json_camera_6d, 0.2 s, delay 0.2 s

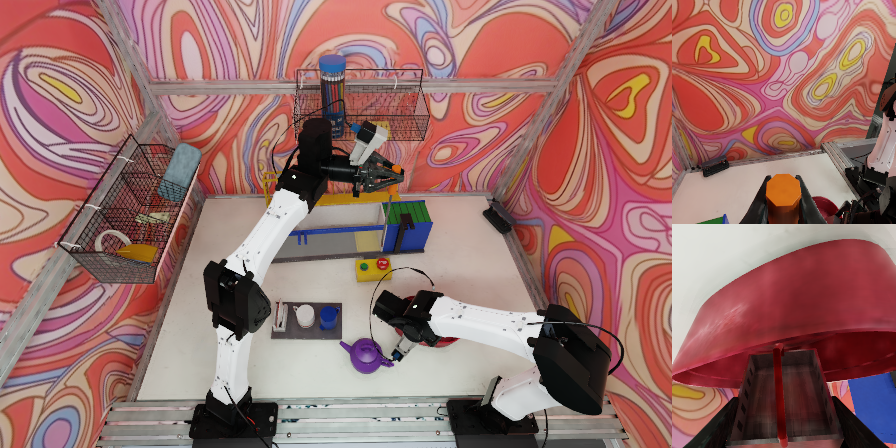R 243 254 836, 39 17 91, -73 -55 41, 60. L 130 -101 653, 99 13 -11, -17 76 -63, 17. Camera 891, 0 -64 -77
{"right": {"position": [0.243, 0.254, 0.836], "rotation": [-0.569, 0.818, 0.090, -0.725, -0.550, 0.413], "gripper": 0.060}, "left": {"position": [0.130, -0.101, 0.653], "rotation": [0.002, -0.637, -0.771, -0.171, 0.759, -0.628], "gripper": 0.017}}

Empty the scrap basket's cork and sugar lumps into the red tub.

{"right": {"position": [0.249, 0.243, 0.839], "rotation": [-0.479, 0.849, 0.226, -0.753, -0.529, 0.391], "gripper": 0.056}, "left": {"position": [0.130, -0.101, 0.653], "rotation": [0.002, -0.636, -0.771, -0.171, 0.760, -0.627], "gripper": 0.000}}
